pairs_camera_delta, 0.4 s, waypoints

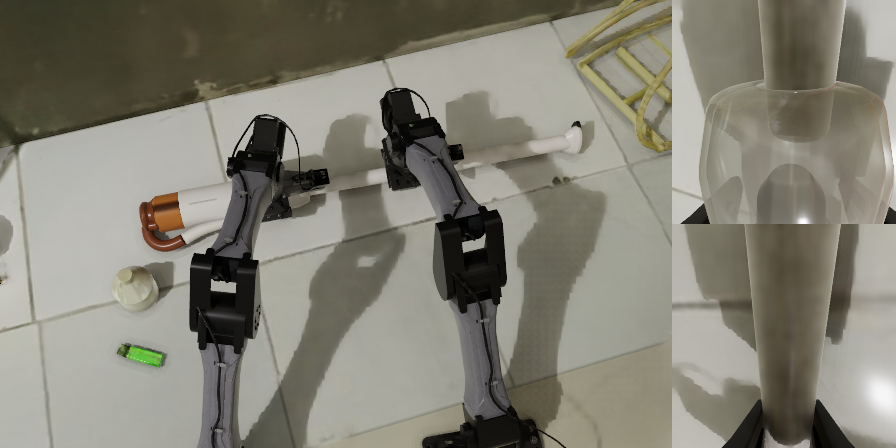R 128 -104 1342, 1 14 99, 19 97 -14, 32. L -126 -58 1331, 1 12 99, 20 97 -12, 72. Camera 1204, 0 -43 -90

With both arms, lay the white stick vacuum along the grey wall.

R: position x=-6 y=+2 z=+10 rotation rx=+1.0 ry=+1.7 rz=+1.4 grip=-32 | L: position x=-4 y=-3 z=+14 rotation rx=+1.1 ry=+2.1 rz=+2.4 grip=-41
